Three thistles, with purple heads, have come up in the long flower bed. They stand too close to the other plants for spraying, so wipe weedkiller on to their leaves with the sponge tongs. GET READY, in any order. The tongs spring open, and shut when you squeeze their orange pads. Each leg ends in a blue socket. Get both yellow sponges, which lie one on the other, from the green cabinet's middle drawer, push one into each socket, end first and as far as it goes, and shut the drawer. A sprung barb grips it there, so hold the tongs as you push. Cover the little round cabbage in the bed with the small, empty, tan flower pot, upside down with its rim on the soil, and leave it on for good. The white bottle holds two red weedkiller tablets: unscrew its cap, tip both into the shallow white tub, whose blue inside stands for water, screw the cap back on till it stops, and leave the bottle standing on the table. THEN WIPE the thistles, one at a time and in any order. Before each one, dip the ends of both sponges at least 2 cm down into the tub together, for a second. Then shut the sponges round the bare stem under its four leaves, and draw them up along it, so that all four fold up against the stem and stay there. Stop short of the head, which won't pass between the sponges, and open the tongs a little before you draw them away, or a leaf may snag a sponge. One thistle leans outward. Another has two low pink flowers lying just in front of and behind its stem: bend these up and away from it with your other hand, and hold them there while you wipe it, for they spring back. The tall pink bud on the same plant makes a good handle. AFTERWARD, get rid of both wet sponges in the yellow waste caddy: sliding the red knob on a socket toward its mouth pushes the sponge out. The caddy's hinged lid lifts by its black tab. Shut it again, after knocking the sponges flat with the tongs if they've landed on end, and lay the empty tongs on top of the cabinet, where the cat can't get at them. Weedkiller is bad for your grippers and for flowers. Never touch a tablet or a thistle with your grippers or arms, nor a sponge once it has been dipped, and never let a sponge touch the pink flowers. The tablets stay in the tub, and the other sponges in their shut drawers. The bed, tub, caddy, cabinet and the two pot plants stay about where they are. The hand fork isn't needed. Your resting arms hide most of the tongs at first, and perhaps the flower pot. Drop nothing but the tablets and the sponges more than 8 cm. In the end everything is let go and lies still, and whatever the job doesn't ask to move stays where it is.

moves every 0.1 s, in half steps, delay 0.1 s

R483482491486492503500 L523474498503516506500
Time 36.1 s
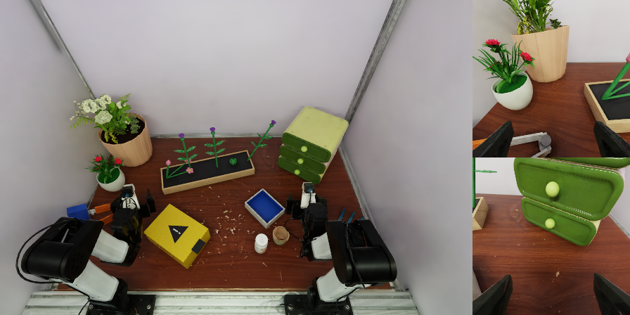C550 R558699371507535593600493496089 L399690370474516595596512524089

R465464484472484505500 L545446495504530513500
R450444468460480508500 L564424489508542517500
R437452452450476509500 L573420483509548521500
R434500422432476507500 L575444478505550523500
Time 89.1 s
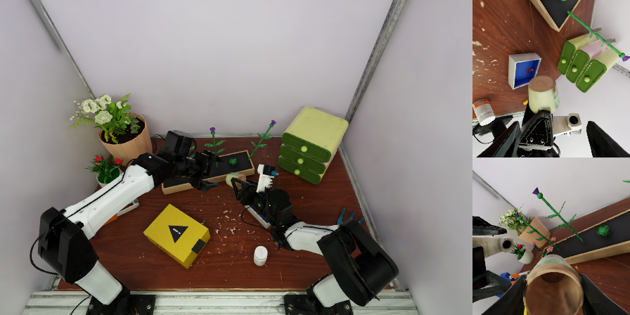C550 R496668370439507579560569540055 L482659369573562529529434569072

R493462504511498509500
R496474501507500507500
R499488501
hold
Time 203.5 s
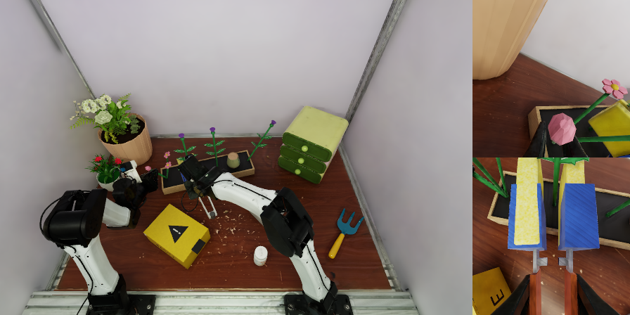C550 R458690376474581552589500545033 L410694398521521595584447493016

R500512508499498499469
R498512507499498499469
R498510507499498499469
R498506504
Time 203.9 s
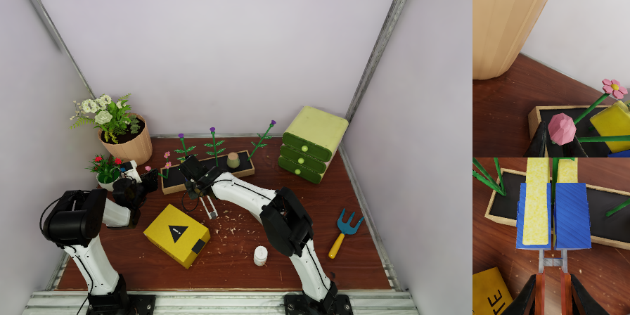C550 R458691377474582551589499546032 L410694398521521595584447493016

hold
hold
hold
R499482501
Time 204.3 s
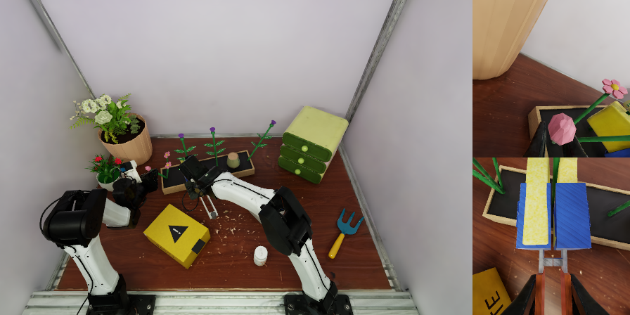C550 R458691377474582551589499546032 L410694398521521595584447493016

R499464501
R500452500
R501450499
R503450497
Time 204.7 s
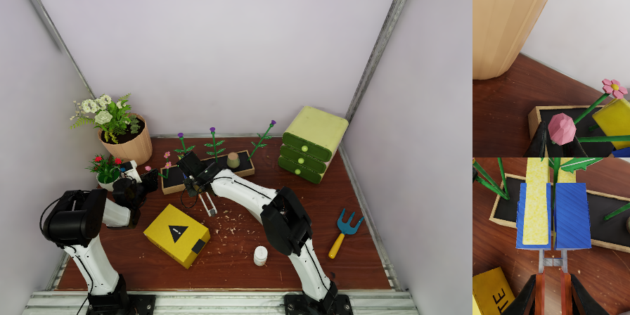C550 R458686377474583550589499546032 L410694398521521595584447493016

R501442501
R497434506
R494426508506502506490
R493422510508502509490
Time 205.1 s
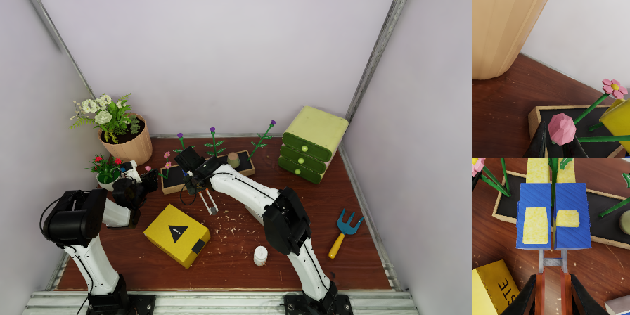C550 R458680377475584548588499547032 L410694398521521595584447493016

R497430506506502506490
R504450499
R504450499
R503450497
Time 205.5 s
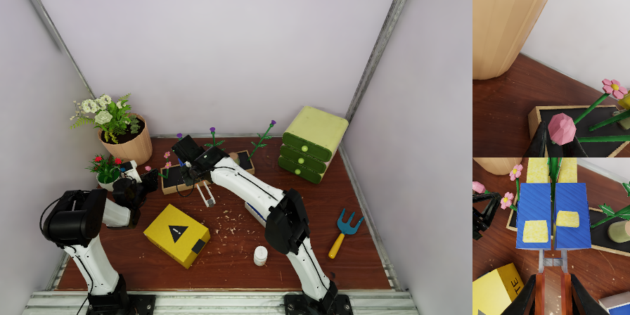C550 R457668378472581551588501547032 L410694398521521595584447493016

R506456494
R509480492497502494490
R512502492496502493490
R512518492495502491490
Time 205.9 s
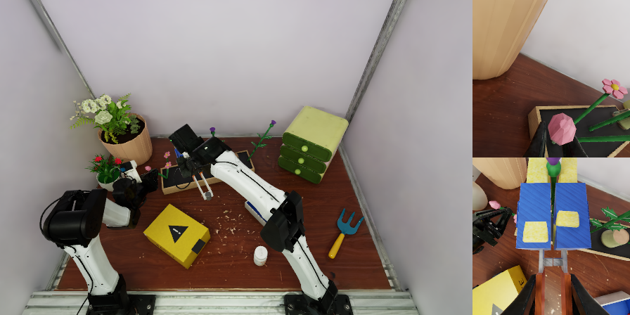C550 R456661379471580552588502547032 L410694398521521595584447493016

R510516496496502493490
R507514499497504494514
R504510499499502496508
R504506499499502499506
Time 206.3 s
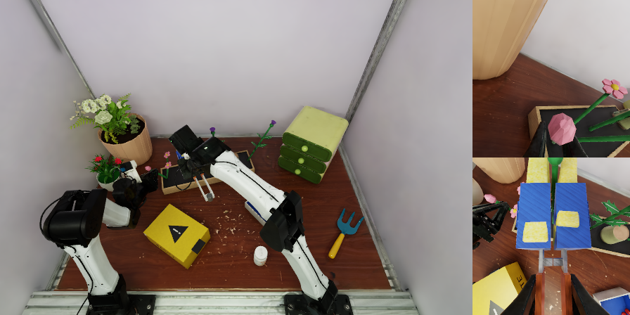C550 R457663378473582551588500547043 L410694398521521595584447493016

hold
hold
hold
hold
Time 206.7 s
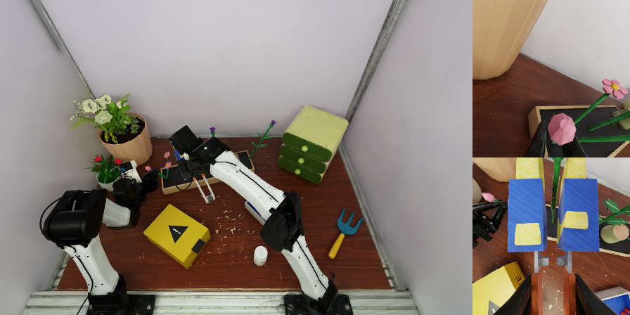C550 R458663378474582551588500547041 L410694398521521595584447493016

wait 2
R510500482
R519496465
R525486454
R515456455508500509500
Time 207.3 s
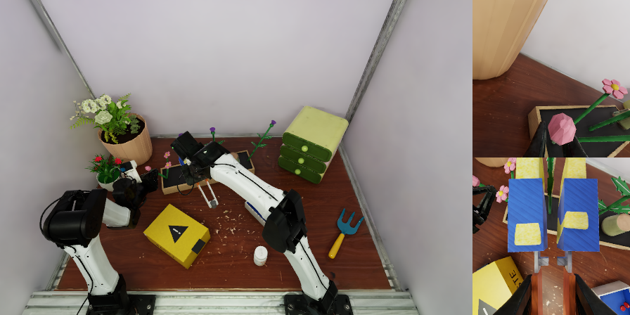C550 R462671374480586546589496546041 L410694398521521595584447493016

R504438463514500514500
R496442476514500514500
R499458482510500510500
R500470483505500509500
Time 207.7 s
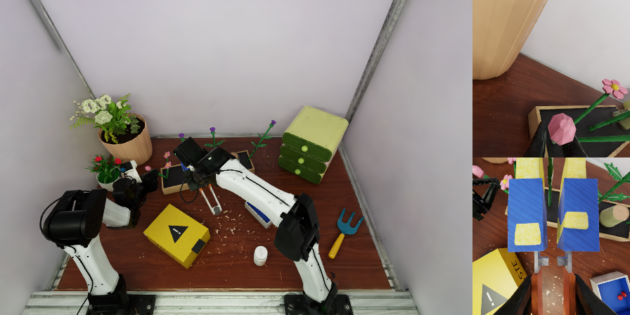C550 R463666369477584549589498546041 L410694398521521595584447493016

R503474480504500507500
R503472477504500507500
R502464476507498507500
R501462477508498509500
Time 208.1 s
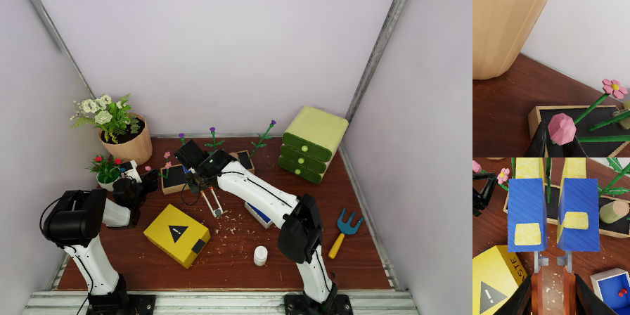C550 R465667367478585548589498545041 L410694398521521595584447493016

R500464480508498509500
R499466487507500507500
R496468493505500509500
R494470494505500509500
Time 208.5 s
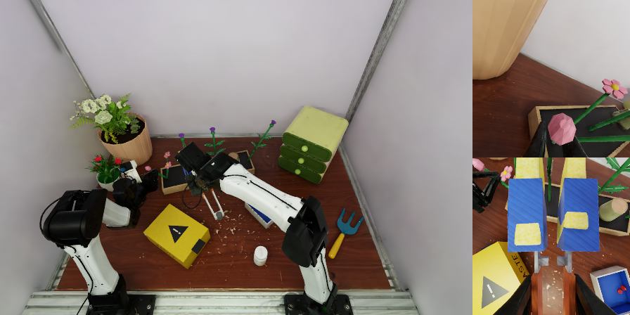C550 R466666365477584549589498545041 L410694398521521595584447493016

R494470494505498509500
R494470494507498507500
R496472496506498506500
R496480496
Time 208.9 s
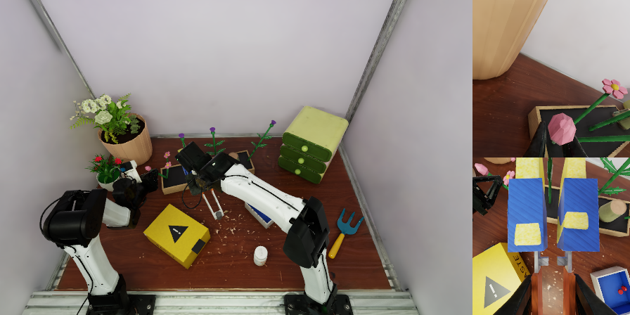C550 R465664365475583551589499545041 L410694398521521595584447493016

R499492499
hold
hold
hold
R504500496500500500460 L508494503495500515500
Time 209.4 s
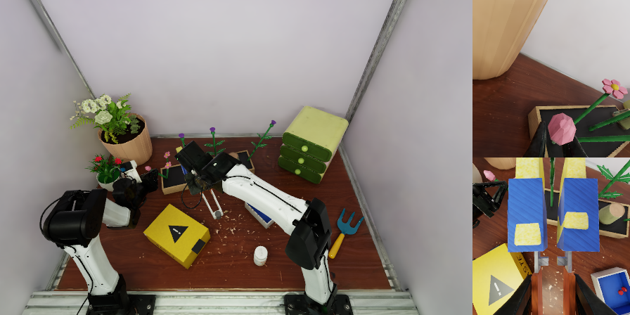C550 R465663365474582551589500546041 L410694398521521595584447493016

R507498490500500500460 L517490506491500531500
R524488491505490487470 L524486508489500544500
R536476494510480476469 L527484513489500552500
R550470497514470465469 L528490515487502553500
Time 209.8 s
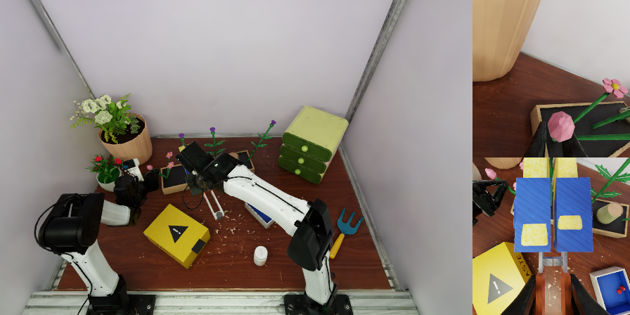C550 R466661364475581552588496548033 L412692398517529594591459496016

R559468499515466458490 L525492515487500556500
R566466503515464455490 L524496513487500556506
R568464504514464454490 L524496513487500556506
R571464507514464454490 L525498512489500546513
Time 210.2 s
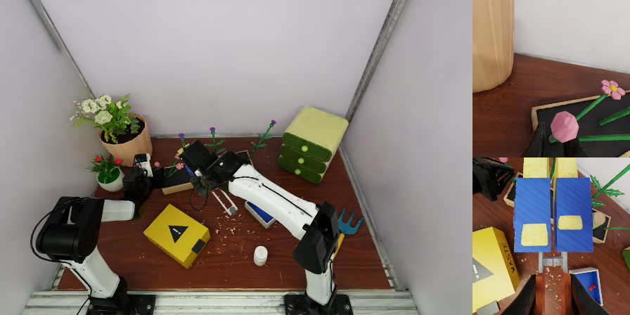C550 R473657363481582554576477561033 L417692399510539592598483497021

R571468507512464452490 L529494513492500538510
R571474504511462451490 L527492513497500525507
R571478504510462449490 L527490516501500516500
R571480504508462448490 L524490516504500510500
